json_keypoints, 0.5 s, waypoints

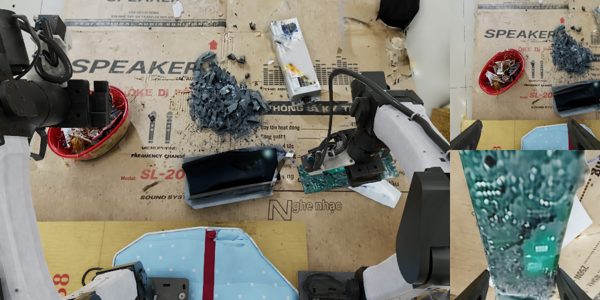R 263 -215 60, -8 2 -100, 97 21 -7, 67. L 279 267 335, 49 1 -87, 0 -100 -1, 92. Camera 3 2 854, 35 6 -93, 2 -100 -5
{"right": {"points": [272.2, -216.6, 179.3, 220.3, -224.1, 62.9, 305.1, -205.4, 56.5]}, "left": {"points": [219.4, 265.8, 439.0, 278.5, 210.7, 334.1, 278.7, 322.5, 335.2]}}

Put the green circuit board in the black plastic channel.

{"right": {"points": [268.6, -19.9, 218.6, 244.6, -23.1, 98.9, 289.4, -13.9, 98.4]}, "left": {"points": [219.4, 265.8, 439.1, 278.6, 210.7, 334.3, 278.8, 322.5, 335.3]}}
